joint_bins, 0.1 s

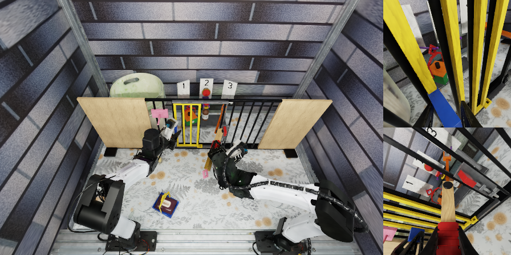R joints 57 83 49 15 53 73, 328 -48 226, 98 5 -21, -15 -54 -83, 23. L joints -16 85 43 30 15 13, 424 134 204, 84 -51 -20, -54 -82 -18, 34. Camera -128 70 886, 64 -1 -77, 0 -100 1

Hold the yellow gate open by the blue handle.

126 125 129 119 121 115 0 128 128 128 128 128 128 87
